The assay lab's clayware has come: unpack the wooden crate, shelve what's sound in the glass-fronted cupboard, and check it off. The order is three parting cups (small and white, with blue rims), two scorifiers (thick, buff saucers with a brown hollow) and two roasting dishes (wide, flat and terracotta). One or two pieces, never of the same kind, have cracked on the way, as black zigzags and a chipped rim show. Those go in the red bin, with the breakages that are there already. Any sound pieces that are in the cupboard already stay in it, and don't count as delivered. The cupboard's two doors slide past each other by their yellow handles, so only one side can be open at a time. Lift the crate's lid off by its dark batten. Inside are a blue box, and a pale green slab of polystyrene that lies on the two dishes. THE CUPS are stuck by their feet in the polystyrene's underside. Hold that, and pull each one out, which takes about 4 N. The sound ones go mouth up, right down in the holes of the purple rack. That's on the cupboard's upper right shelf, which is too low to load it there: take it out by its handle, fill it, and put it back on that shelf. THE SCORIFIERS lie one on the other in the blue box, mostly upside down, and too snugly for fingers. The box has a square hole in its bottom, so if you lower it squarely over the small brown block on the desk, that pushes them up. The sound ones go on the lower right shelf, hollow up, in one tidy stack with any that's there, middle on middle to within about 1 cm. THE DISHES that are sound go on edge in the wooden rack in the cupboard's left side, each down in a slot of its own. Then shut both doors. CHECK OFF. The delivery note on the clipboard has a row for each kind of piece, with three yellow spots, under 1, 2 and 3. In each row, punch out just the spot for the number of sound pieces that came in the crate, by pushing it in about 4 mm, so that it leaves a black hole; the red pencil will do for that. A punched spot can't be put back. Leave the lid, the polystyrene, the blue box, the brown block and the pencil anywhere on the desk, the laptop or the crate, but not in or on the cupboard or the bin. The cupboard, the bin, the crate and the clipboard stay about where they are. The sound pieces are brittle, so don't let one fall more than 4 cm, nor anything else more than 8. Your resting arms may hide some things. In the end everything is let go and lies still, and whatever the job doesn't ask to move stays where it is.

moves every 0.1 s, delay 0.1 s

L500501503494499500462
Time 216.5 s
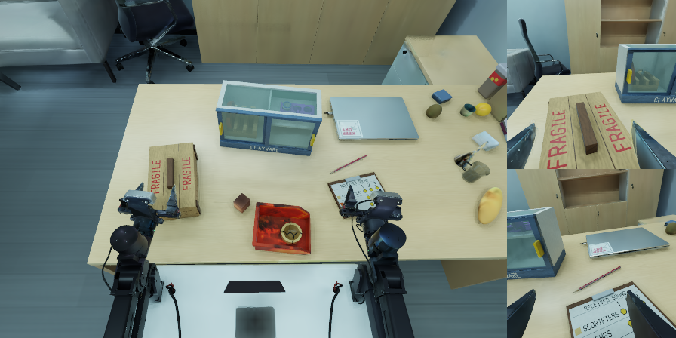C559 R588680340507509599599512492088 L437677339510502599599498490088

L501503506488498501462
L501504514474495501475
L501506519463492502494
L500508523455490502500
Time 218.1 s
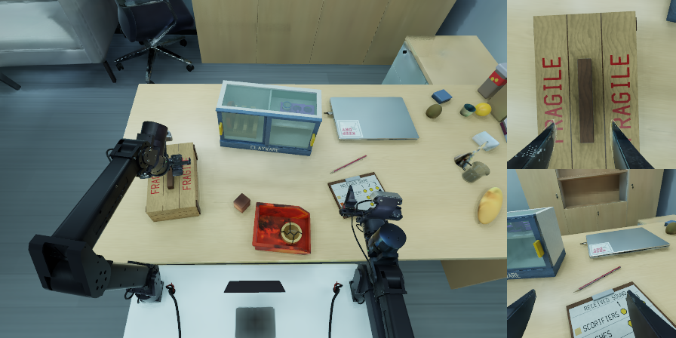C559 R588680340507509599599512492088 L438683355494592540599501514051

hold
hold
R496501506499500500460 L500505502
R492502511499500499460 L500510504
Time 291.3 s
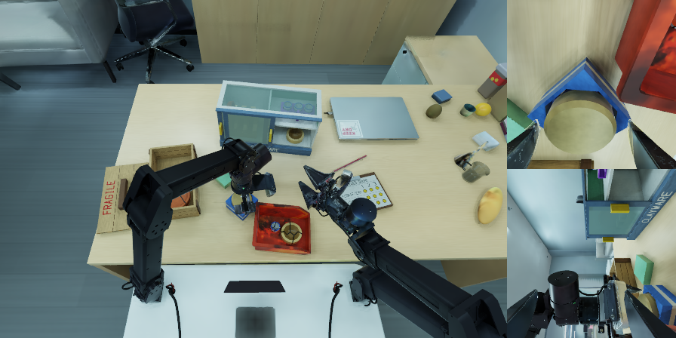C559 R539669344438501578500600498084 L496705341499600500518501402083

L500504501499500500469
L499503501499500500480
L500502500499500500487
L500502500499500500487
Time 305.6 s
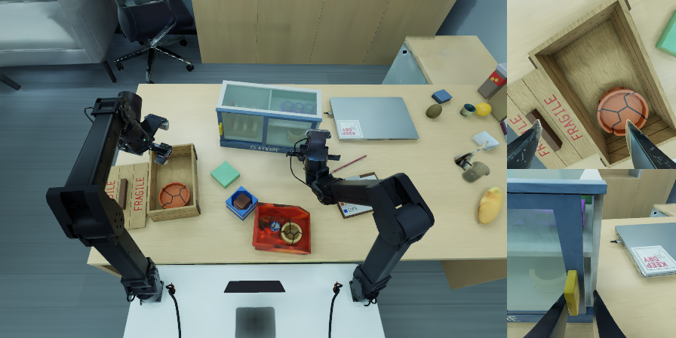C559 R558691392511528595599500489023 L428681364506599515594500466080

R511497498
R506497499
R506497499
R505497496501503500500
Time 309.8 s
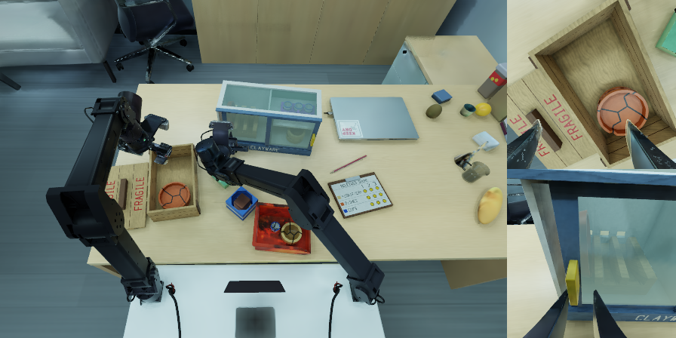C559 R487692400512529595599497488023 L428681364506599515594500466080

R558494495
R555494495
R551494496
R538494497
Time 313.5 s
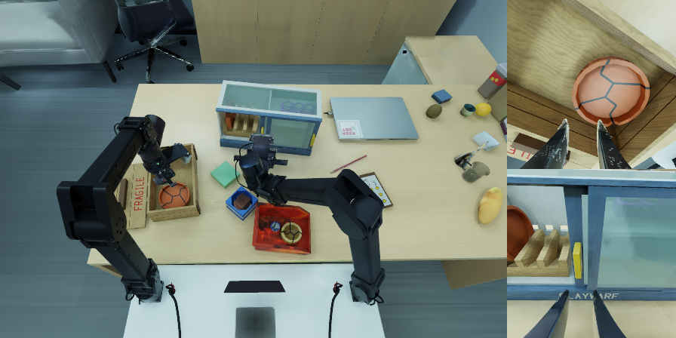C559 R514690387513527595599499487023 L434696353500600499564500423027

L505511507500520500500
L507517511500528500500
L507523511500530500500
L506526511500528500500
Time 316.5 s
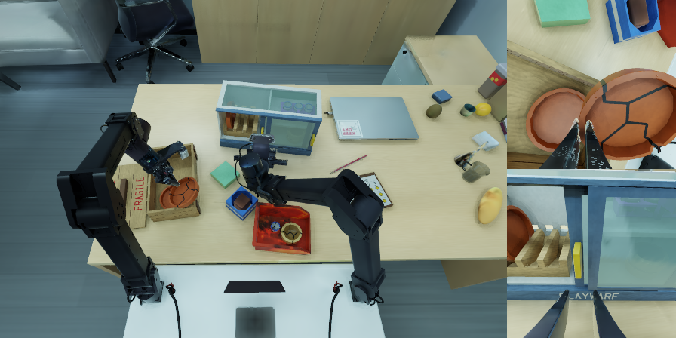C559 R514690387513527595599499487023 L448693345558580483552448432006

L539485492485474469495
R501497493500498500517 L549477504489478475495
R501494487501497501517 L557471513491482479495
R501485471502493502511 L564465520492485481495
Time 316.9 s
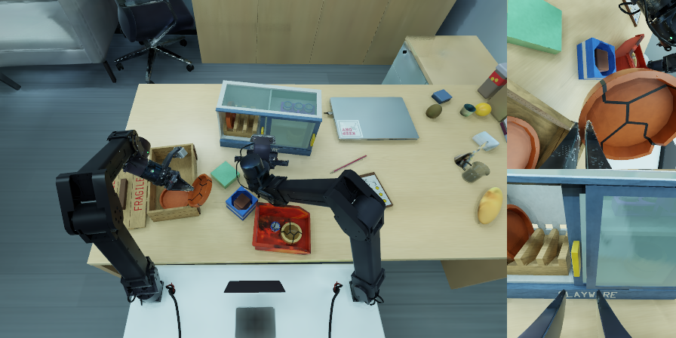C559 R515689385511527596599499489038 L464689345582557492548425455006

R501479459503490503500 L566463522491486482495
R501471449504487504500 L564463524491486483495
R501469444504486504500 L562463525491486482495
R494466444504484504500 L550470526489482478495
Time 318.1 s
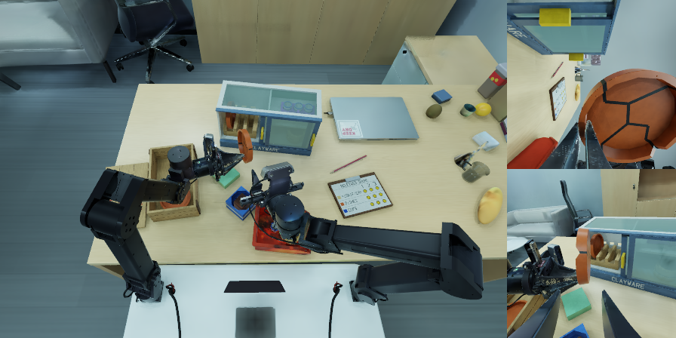C559 R509660343464514592593513534040 L498677365594503535502400504006

R498503500 L500492502503500498494
R498503500 L500491502503500498494
R499503500 L500491501503500498494
R499502500 L500492501503500499494
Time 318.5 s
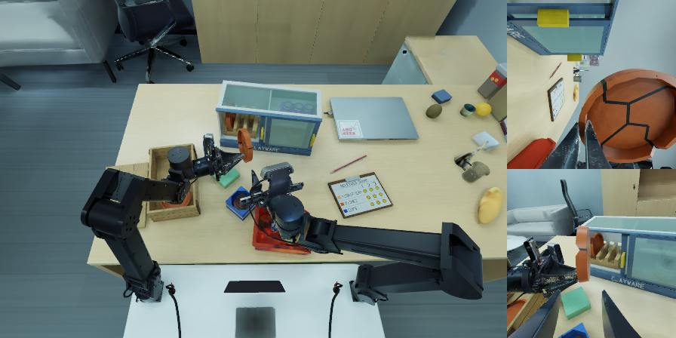C559 R508660343464515592593512534040 L498677365594502535501400503006

L500495500
L500496500
hold
hold
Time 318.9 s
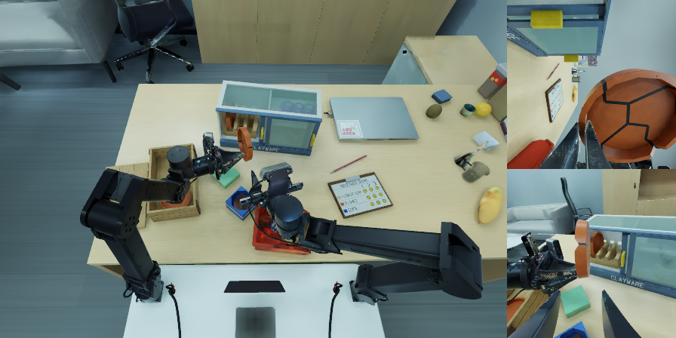C559 R508661343464515592593512534040 L498675365594501535500400502006

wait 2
R497500506501501499500
R494501512
R489502525501502498500
R487501535501503498500
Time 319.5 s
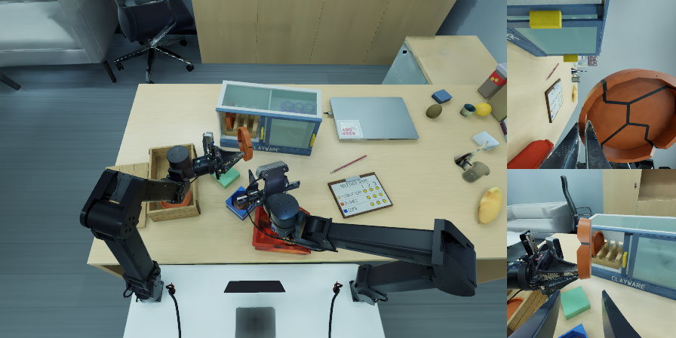C559 R505662347465516592594509534040 L498675365594501535500400502006

R487501535
R489501530
R493499520
R496499511
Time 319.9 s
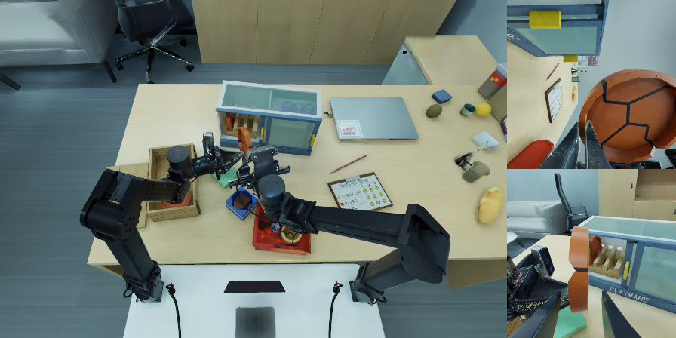C559 R501664359468517593595507531040 L498675365594501535500400502006

R498498505501500501467
R500498502501501501467
R500497501501501501479
R501497501501501501492
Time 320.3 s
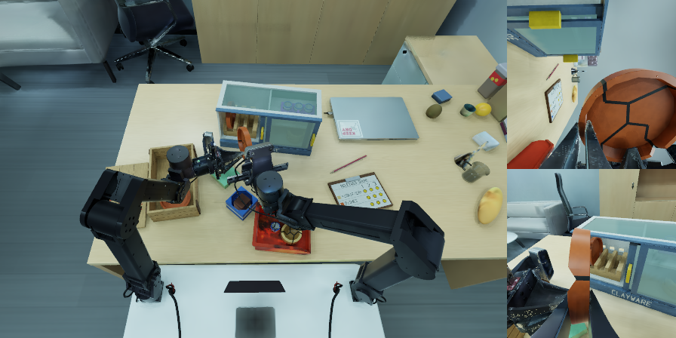C559 R501664360468516593595507531015 L498675366594501535500400501006

R501498500501501501492
R501498500501501501492
R501498500
R501498500
hold
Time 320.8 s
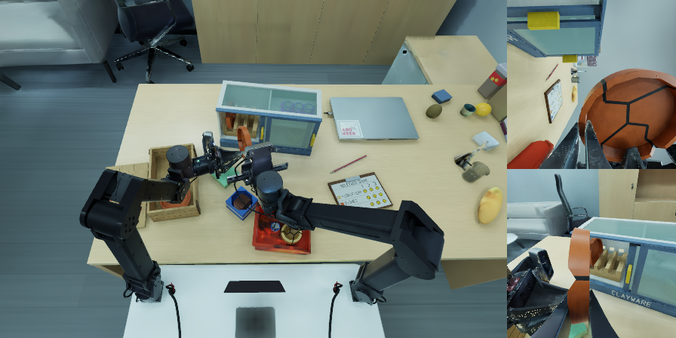C559 R501663360468516593595507531015 L498675366594500535500400501006

hold
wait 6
L500502500499500500514
L500502500499500500513
L500501500499500500511
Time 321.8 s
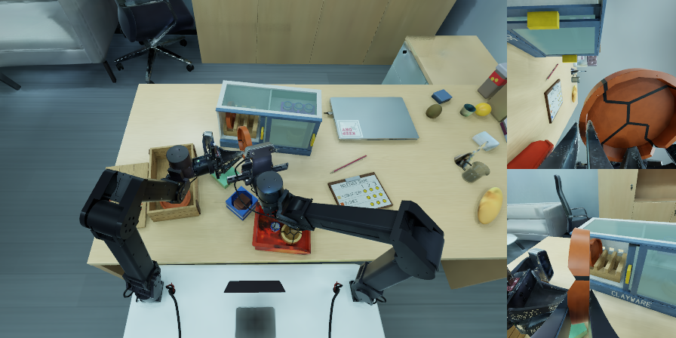C559 R501663361469514594595508530015 L498675366594501535500400501017

R498502500
R501502500 L492500497
R503502501 L484500495
R511502497495498501490 L469502492496496505500
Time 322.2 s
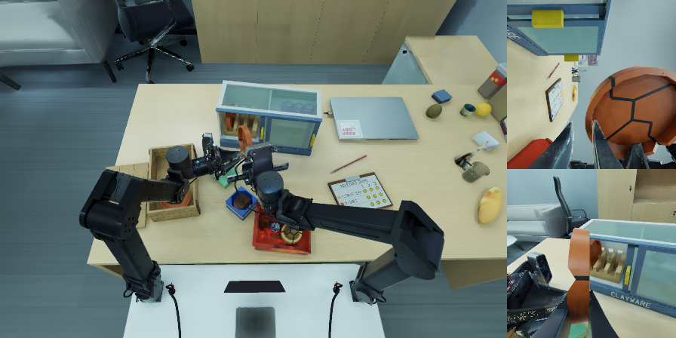C559 R501663360468515594595508531015 L495676364594502535500400503019

R517504493492497502490 L459503490491493510500
R524509478482495507490 L454511491481487518507
R527515464473492510490 L455521492473483525507
R531519449463490514490 L455528494467479530500
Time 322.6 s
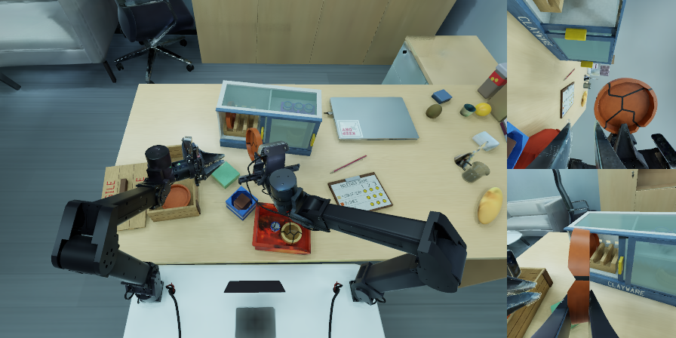C559 R511662354462528588592521533015 L479677361585525546515404524025

R533524441457489515490 L454531493465478532500
R534528437454489515490 L453531491463478533500
R533528435453489515490 L452529489463477533500
R526534441454488516490 L452527489464477533500
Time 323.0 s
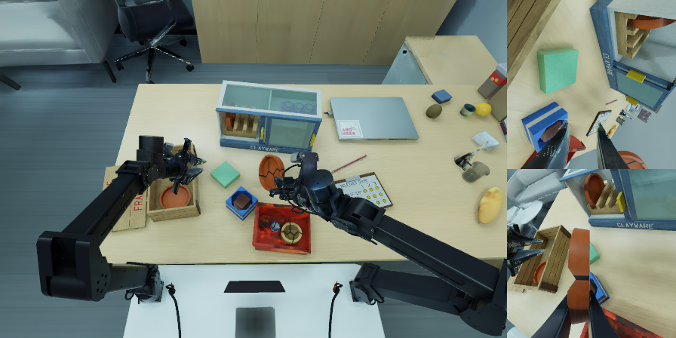C559 R525667334444558559581554524015 L463685360553573543534435568025

R519540446456488516490 L451527487463476532500
R509550458460489514490 L454523487466478530500
R501551467464490514490 L456520486468479529500
R497539479475492511490 L467513488476484522500
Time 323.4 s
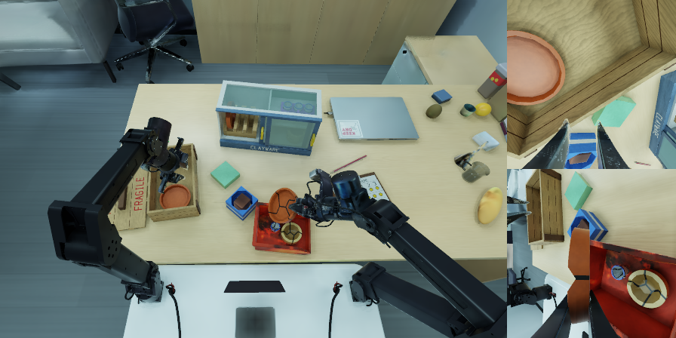C559 R531684320430568521569572499015 L447694357513598514526483595025

R495525486484493508490 L475509490483488516500
R495509493493495505490 L487503493491494508500
R497503494496497503490 L493501495495497504500
R498500495498498502490 L496499496498499502500
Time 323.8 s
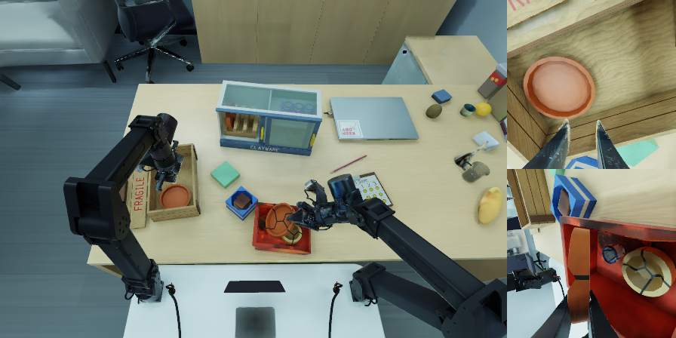C559 R531690318426566510566575493015 L442696355501600501518499598025

R498501495498498502490 L497499497
R498501495497498502490 L497499497
R498501495497498502490 L497499497
R499501496 L497499498
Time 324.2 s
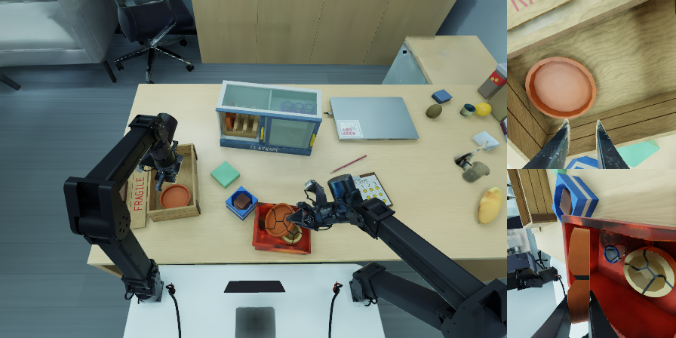C559 R530690317424565509565576493015 L442696354500600500517500598025

R500501497
R500501498
hold
hold
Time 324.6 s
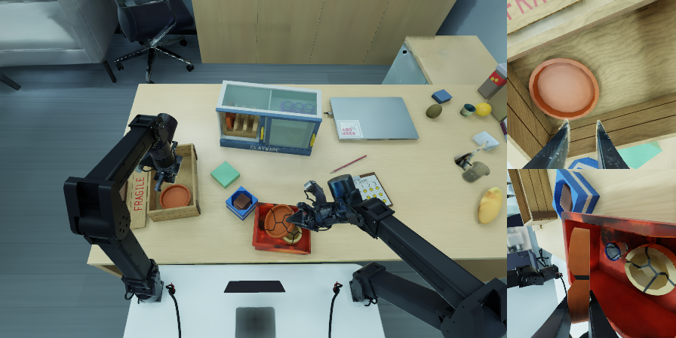C559 R530690317424565508564576492015 L442696354500600499517501598025

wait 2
R497503499 L501506502
R494505499 L501513504
R490512500 L502527507
R489519502 L503539510
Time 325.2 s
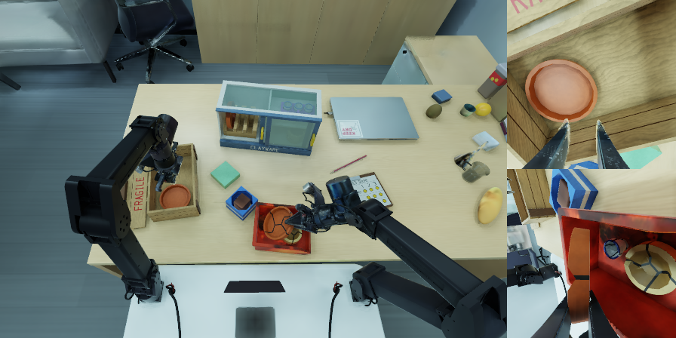C559 R528692315424565506564576492015 L442700355500600499517501599025

R492522503 L502540509
R496521505502502500490 L502535507
R498514506502502500490 L501523504
R499508505 L501515503
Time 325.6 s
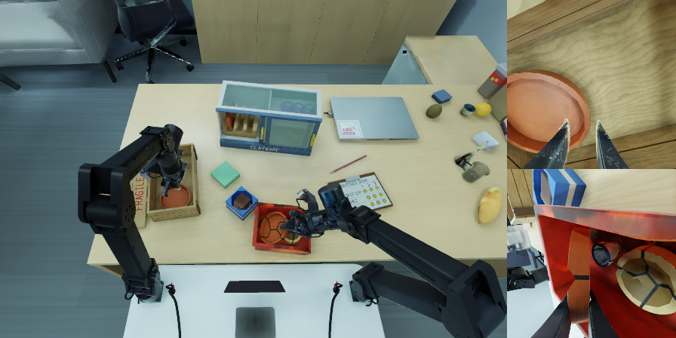C559 R527701315424565506564576491015 L442713357500600499517501599025

R499503504502501500514 L500507501500500500475
R500502503502501499510 L500504500500500500475
R500501503501501499507 L500503499500500500487
R500501503 L500503499499500500494
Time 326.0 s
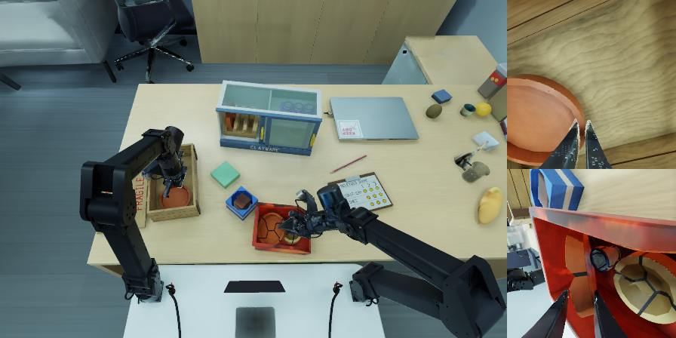C559 R526701315424565506564576492025 L442714358500600500517500599007

R500500503 L500503499499500500494
R501500503 L500503499499500500494
R500500503 L500503499
R500499502 L500502499
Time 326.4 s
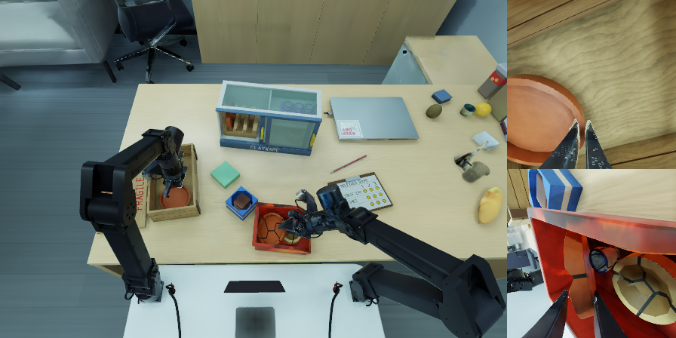C559 R526702316424565507565576492025 L442714358500600500517500599007

L500502499
L500502499
L500502499
L500502499
L500499499
L500496499
R502499500 L500481499
R504497499 L500466500
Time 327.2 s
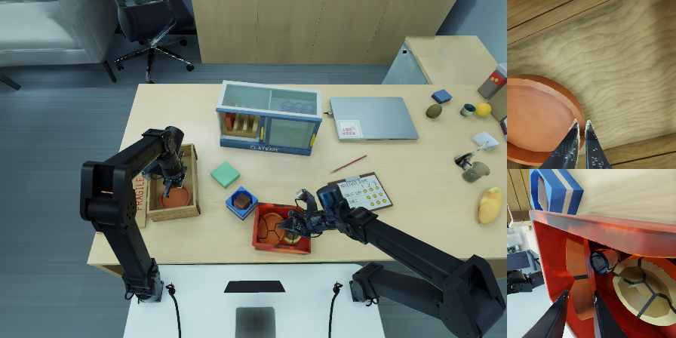C559 R526701316424565508565576492025 L442712358500600499517501599007

R509493498 L502447500502501498494
R512490497 L505437498504502497494
R516481495500499500500 L515435497510507490494
R519474494501499500500 L524438496515512485494
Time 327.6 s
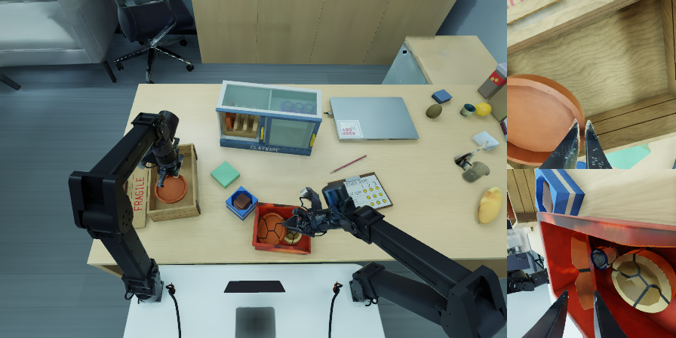C559 R530697316425565509565576492025 L443692359503600506518494598007

R513469500509500495516 L538448498523518478494
R505469505517500491516 L547456502529521473494
R490475518530503484509 L554468506532523470494
R480482527538506479500 L557472511534524469494
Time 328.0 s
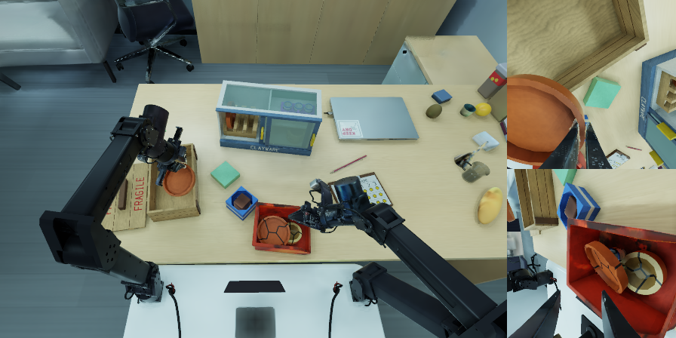C559 R532685318431568524571570509040 L458677358535588532532457585007

R474483536544509478500 L559474512535524469494
R473480541548510479500 L559471513537524469494
R472478542550510479500 L559468512538524468494
R471476541550509479500 L558465511539524468494
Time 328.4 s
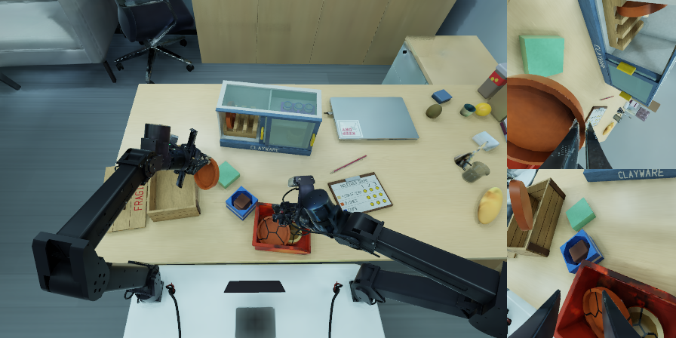C559 R519680329450558565587535535040 L477674362571554546528419551007

R474476537548509480500 L553464508537522469494
R476476533545508481500 L548465505534521471494
R483479524534506486500 L535468503527516478494
R489482516524505490500 L524471500521511484494
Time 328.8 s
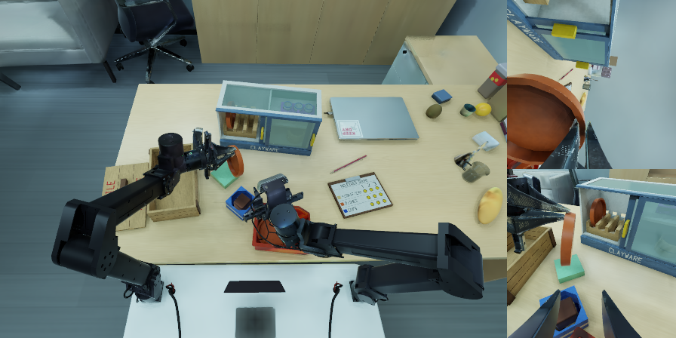C559 R508674341465524590592494538040 L495668366591512539507401514007

R497488508513503495500 L511478498513506491494
R501495503506502498500 L505485497508504496494
R502498501 L502488497505502498494
R502501501 L502490497504502499494
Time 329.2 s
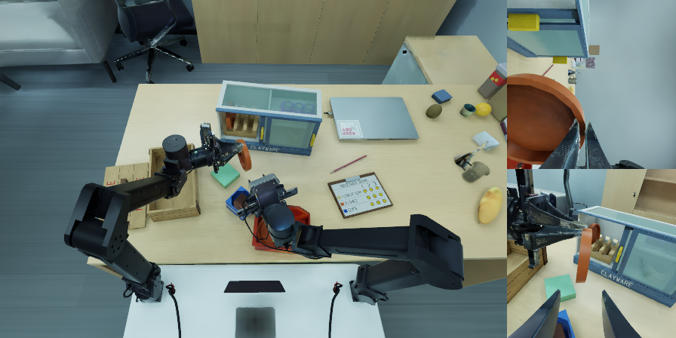C559 R507671343467515593593487535040 L497665366593503536501400505007

R502501501 L501490498504502499494
R502500501 L501490498504502499494
R502501501 L501491498504501499494
L501494499503501499494
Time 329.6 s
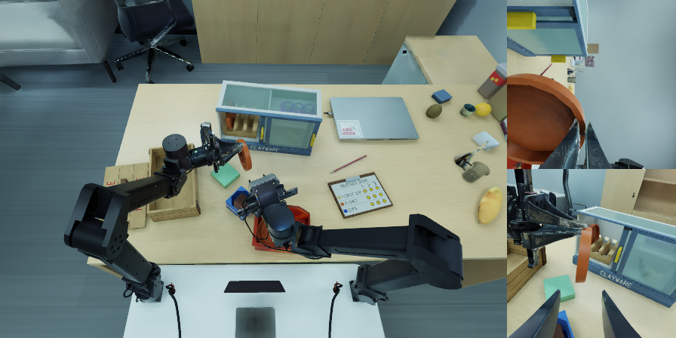C559 R507671343468515593593487534040 L497664366594502535501400504007

L501496499
hold
hold
hold
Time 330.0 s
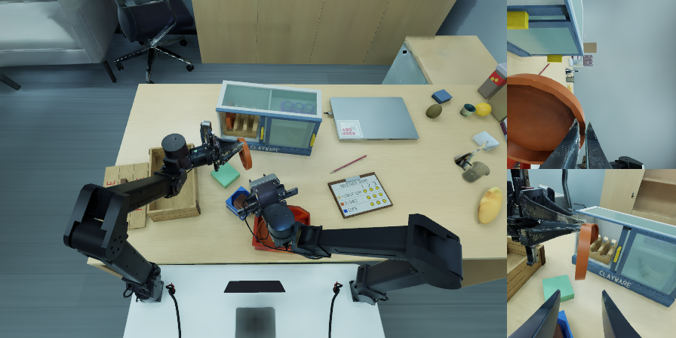C559 R507671343468515594593487534040 L498663366594501535500400502007

R498501505499500502500
R495502511498500505500
R489503523497500508500
R485503533497500511500
R485503534498500509500
